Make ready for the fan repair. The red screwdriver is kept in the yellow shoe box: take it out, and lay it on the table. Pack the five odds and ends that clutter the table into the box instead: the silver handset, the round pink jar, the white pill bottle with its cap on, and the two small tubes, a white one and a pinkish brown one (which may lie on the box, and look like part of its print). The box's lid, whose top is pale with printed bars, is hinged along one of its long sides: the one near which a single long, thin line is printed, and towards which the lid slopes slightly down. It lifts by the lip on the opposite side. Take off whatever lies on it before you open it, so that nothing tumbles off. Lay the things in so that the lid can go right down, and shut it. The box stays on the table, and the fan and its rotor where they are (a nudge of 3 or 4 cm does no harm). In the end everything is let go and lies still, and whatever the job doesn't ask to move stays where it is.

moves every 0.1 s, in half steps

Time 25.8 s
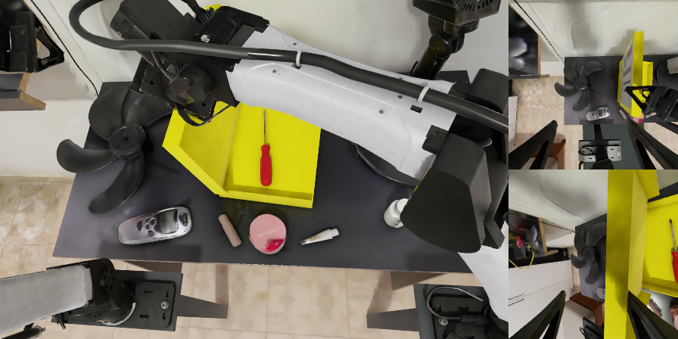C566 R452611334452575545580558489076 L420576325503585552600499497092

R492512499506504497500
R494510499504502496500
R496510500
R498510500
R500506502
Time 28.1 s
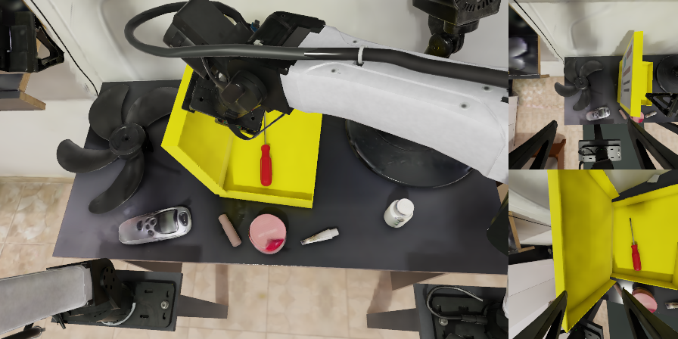C566 R473617328463584540588545486072 L420576325503585552600499497092

R552538483487486489493
R548546485485484488495
R544546485485484488500
R538556488483484488494
R533574490481482486495
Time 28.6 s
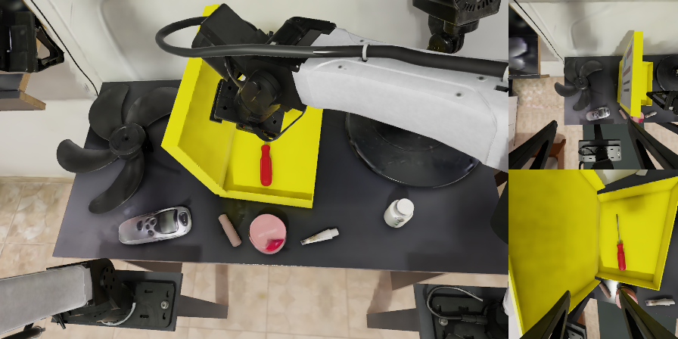C566 R480625328468589532592537489062 L420576325503585552600499497092

R531594489478482482500
R528584487480484484500
R528584487478484484500
R525580489477484485500
R525586493476484483500
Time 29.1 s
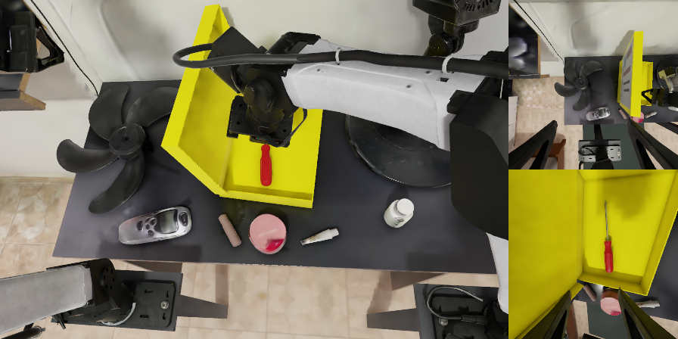C566 R485642328479596519597523492061 L420576325503585552600499497092

R517564496481486490500
R508544499485486494500
R506530501488488499500
R504530502488490499500
R508532499486490497500
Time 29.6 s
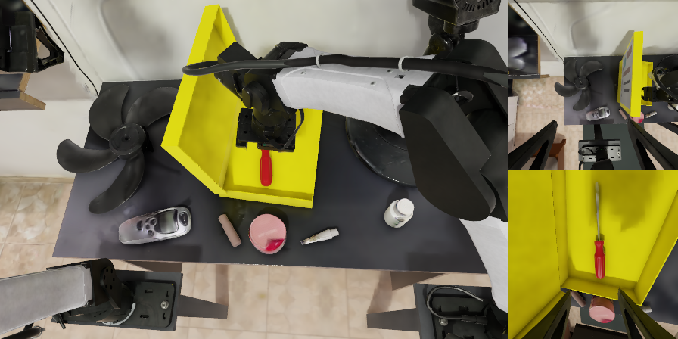C566 R488652329485598510599515496061 L420576325503585552600499497092

R506528497488492497500
R504520496490492501500
R504516496490494501500
R504514496490494501500
R504516496490494501500
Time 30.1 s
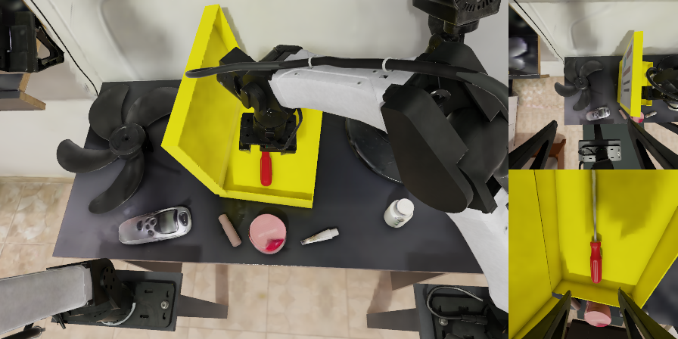C566 R489657329488599506599512499061 L420576325503585552600499497092

R506518497490494501500
R504512496492496501500
R505506494494498501500
R503500494494498503500
R501498494494498503500
R501498494494498503500
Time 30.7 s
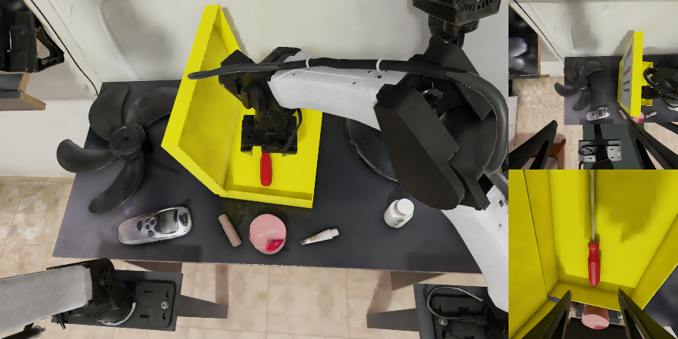C566 R489659330489599504599511500061 L420576325503585552600499497092

R501498494494498503500
R500500496
hold
hold
hold
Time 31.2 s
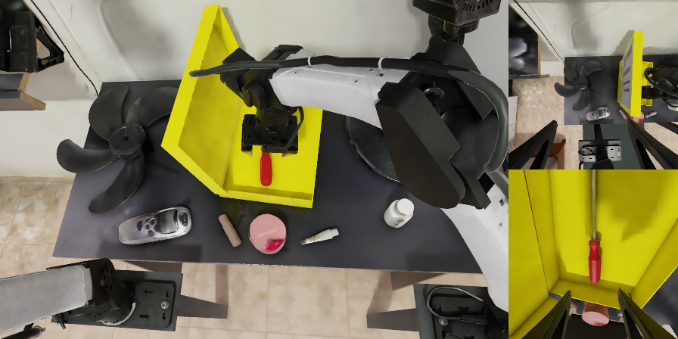C566 R489658329487599502599513501061 L420576325503585552600499497092

hold
hold
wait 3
R498528496
R499558490
R502568486
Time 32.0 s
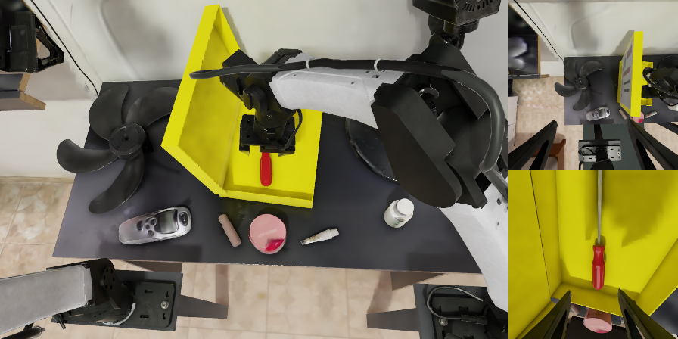C566 R488662330485599504599515501061 L420576325503585552600499497092

R507578477495498493500
R500574482494498495500
R497560488
R500548486
R497532488
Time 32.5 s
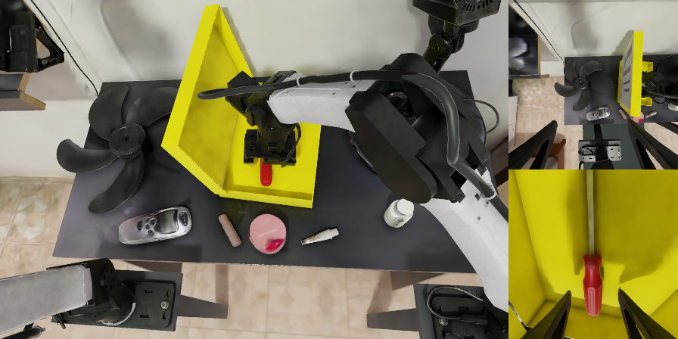C566 R488673330487599502599513501061 L420576325503585552600499497092

R495522489
R495516489500500500495
R497512490500500500495
R497508488500500498494
R500508486498500498494
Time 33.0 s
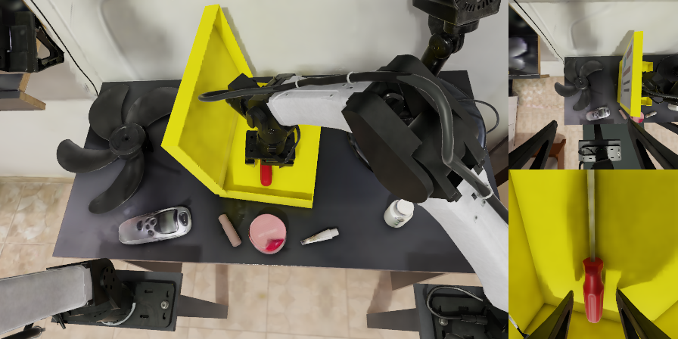C566 R488675330486599502599514501054 L420576325503585552600499497092

R499508488498500498494
R499508488498500498494
R499508488498500498494
R499508490498500498494
R503506492500500498494
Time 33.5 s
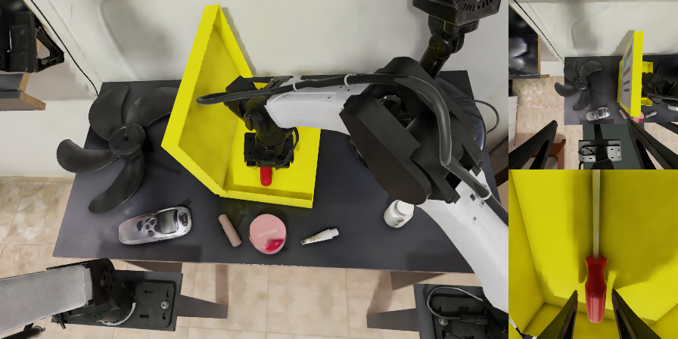C566 R487675329487599502599513502042 L420576325503585552600499497092

R504504496500502498494
R504502498500502500494
R500498502500500500494
R500498502500500500494
R500496502500500500494
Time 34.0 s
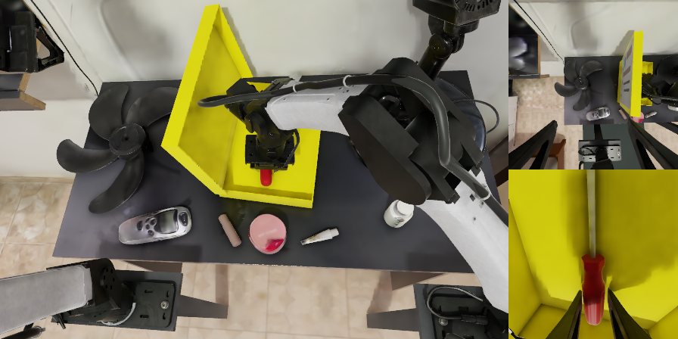C566 R487676328487599501599513501032 L420576325503585552600499497092

R500498502500500500494
R500498502500500500494
R500498502500500500494
R500498502500500500495
R500498502500500500495
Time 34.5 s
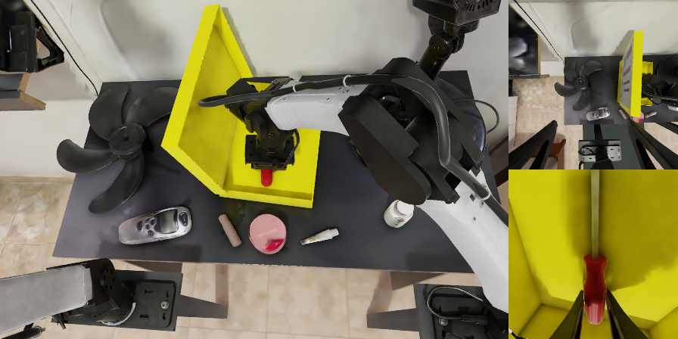C566 R487676328487599501599513501028 L420576325503585552600499497092

R498482504502500502507
R495466506
R495438506
R493412509
R482414516507500509500
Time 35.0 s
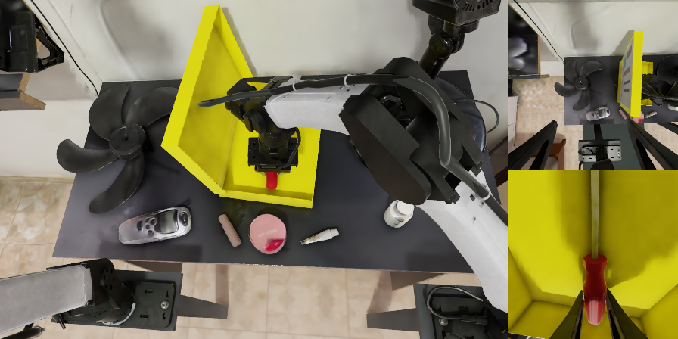C566 R490675325493600496600507500028 L420576325503585552600499497092

R473418527513500513500
R473430527513500513500
R477438524511500511500
R480442520511500511500
R480444520511500511500
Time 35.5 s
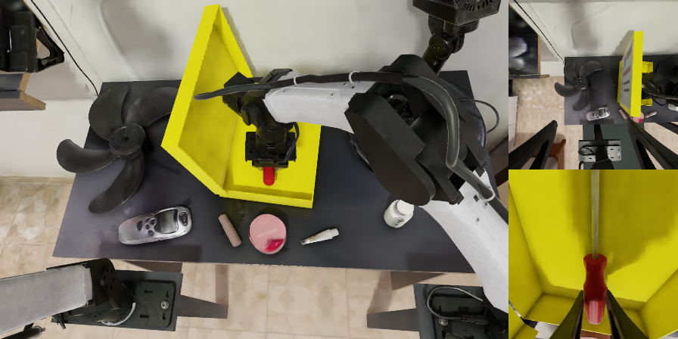C566 R489670327491600498600509501028 L420576325503585552600499497092

R484452516509500509500
R489466513507500507500
R495486506
hold
R502506498
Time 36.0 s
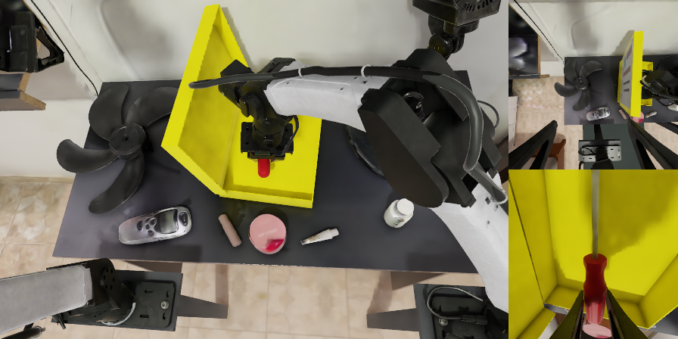C566 R487665329487599501599513501028 L420576325503585552600499497092

R502506498
R502506498
R502506498
R502506498
R502506498
R504506496
R504506496
R504506496
R502504498
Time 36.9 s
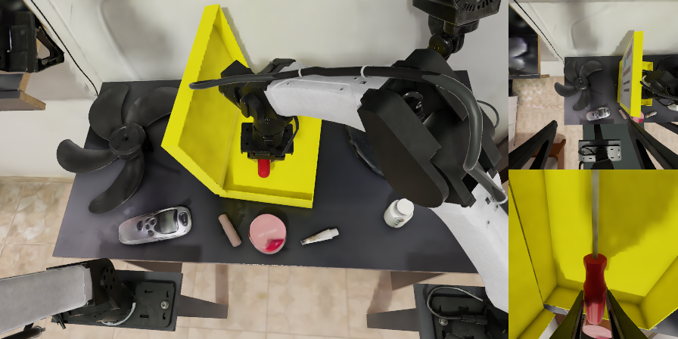C566 R487665329487599502599513501028 L420576325503585552600499497092

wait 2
R508488497
R515474494
R532460485498498498500
R542446482
R557448478502494502500
R573460476502494502500
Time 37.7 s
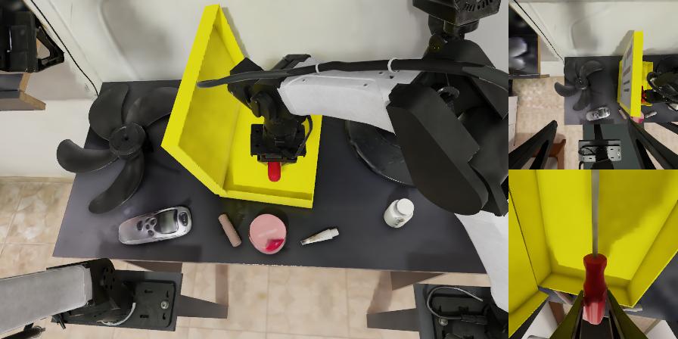C566 R494658323488599500599512502028 L420576325503585552600499497092

R577472478502494502500
R577486476502492500500
R575492474502492502500
R578498470500490502500
R554498482500492502500
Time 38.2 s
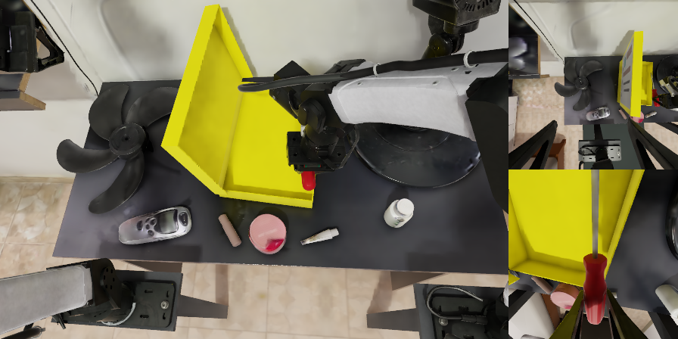C566 R511656317489599501599511504028 L420576325503585552600499497092

R552506483500492502500
R557514478500492502500
R576520468498492500500
R552514480498492502500
R544522483500490502500
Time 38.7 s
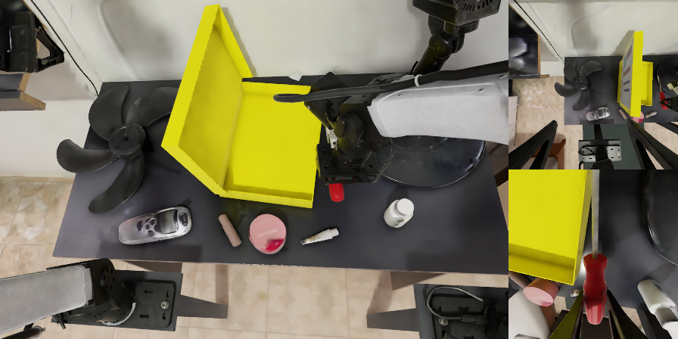C566 R523659313489599501599511506028 L420576325503585552600499497092

R542536480500490504500
R541544478498492502500
R530542483496492502500
R513544489498494504500
R509550489496494502500
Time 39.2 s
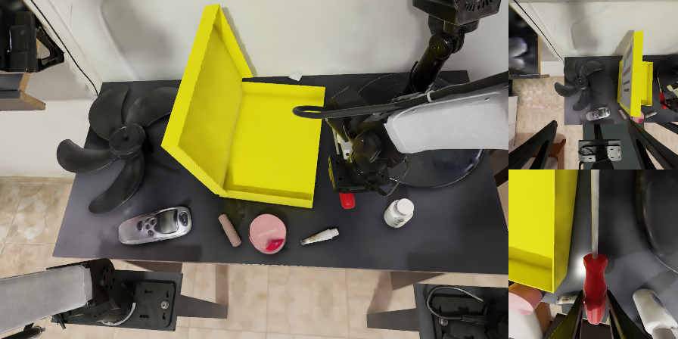C566 R529666311487599504599513510028 L420576325503585552600499497092

R512552483492496499500
R512554479490496497500
R512550481490498499500
R512542483490498499500
R512536483490498499500
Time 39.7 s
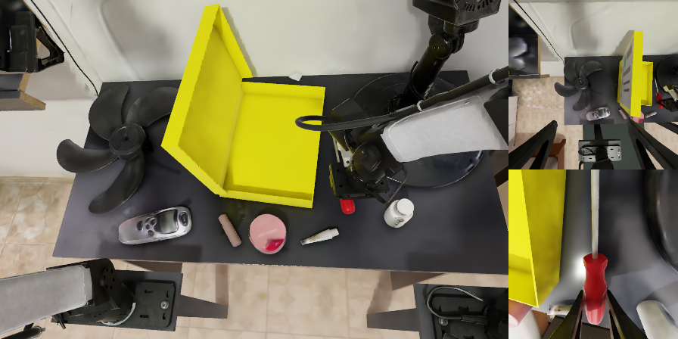C566 R530672310487599504599513510028 L420576325503585552600499497092

R510534483490498499500
R503530490490498499521
R501526494490498499521
R496522502492498499511
R491516505494498499500
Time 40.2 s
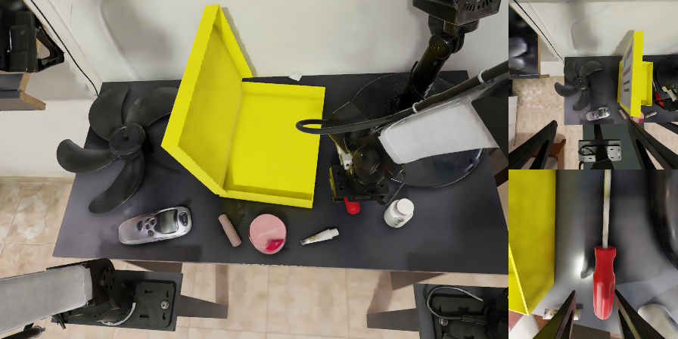C566 R530674310488599503599512510048 L420576325503585552600499497092

R491514505494498501500
R496514502494498501500
R498516498492498499500
R498516498492498499500
R498516498492498499500
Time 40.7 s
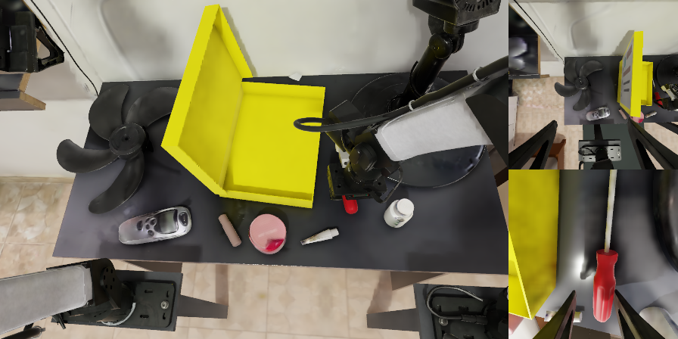C566 R529674311488599503599512510048 L420576325503585552600499497092

R498512498
R498506498
hold
hold
hold
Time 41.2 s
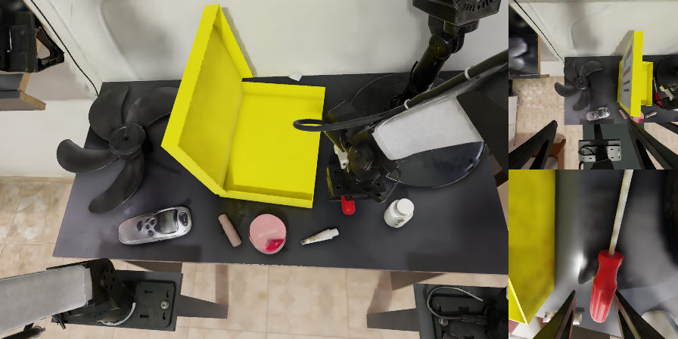C566 R529676310487599500599513511048 L420576325503585552600499497092

hold
hold
hold
hold
R497482508
R494464515
